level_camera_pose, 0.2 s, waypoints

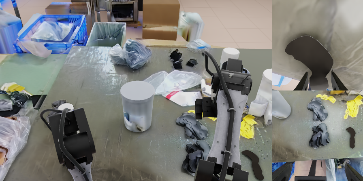R 259 548 591, 7 88 47, 99 -2 -11, 92. L -240 825 593, 3 100 -9, 88 2 48, 38. Camera 856, 0 59 80, 100 0 0
R565637398507588547599498489092 L440706398503600491588502548038

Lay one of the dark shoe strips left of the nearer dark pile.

L439701402500600498587501549033
